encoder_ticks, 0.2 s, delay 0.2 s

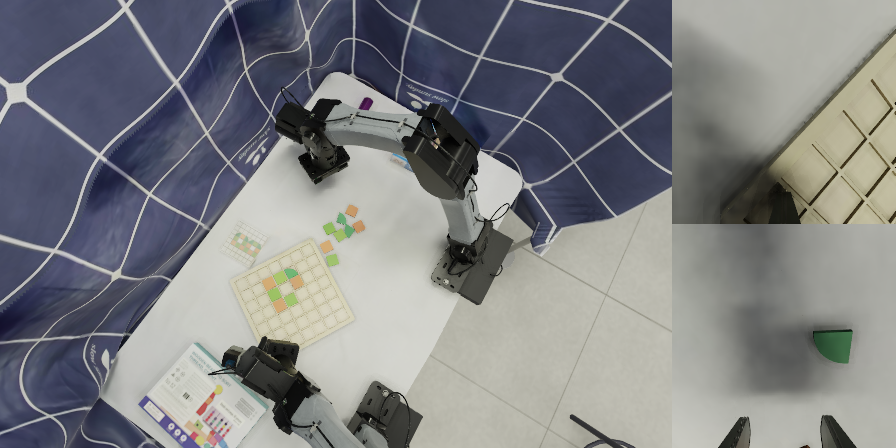R joints 2 117 85 -59 -1 29, 378 -215 51, -1 2 -100, -46 -89 -1, 42. L joints -3 74 23 -12 5 -25, 259 200 20, 45 -12 -88, 28 -92 27, 0. Camera 158 94 974, 14 -22 -97, -85 -53 0
2070,3375,3020,1376,2039,2380,42,2013,2891,2313,1915,2109,1769,0

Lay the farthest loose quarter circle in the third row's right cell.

2016,3412,3052,1378,2050,2294,43,2018,2899,2300,1915,2110,1773,0
